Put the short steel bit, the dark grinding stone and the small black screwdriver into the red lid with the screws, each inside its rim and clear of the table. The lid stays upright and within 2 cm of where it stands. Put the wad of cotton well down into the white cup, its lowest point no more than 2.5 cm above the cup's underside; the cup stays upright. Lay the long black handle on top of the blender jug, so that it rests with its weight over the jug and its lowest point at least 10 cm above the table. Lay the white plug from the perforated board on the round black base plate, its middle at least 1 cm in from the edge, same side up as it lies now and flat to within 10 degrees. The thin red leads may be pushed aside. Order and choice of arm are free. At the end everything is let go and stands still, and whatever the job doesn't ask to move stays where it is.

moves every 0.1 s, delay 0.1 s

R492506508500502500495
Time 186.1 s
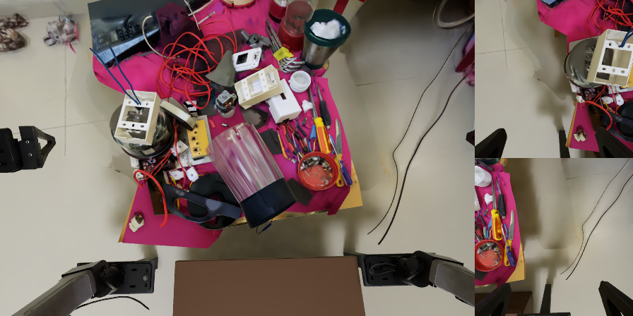C573 R623613295501588547600499500092 L403611289495586550600502506092

R485513516500505500495
R466527528499508501487
R455536538498513503490
R448542544497516504485
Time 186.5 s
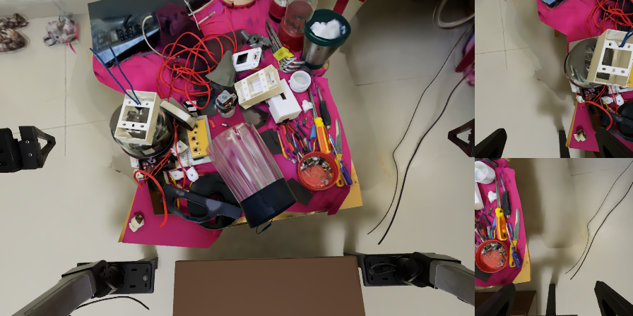C573 R612621300499591542600501500079 L403611289495586550600502506092

R447542547498520505489
R446536549500522506484
R444531551502522507489
R444531550501521506484
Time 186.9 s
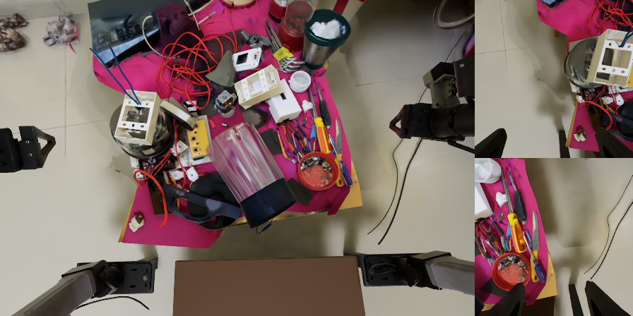C573 R592638312500594533599505488059 L403611289495586550600502506092

R443530550501521506489
R442532549501520506484
R442536546499520506489
R446537541498519505486
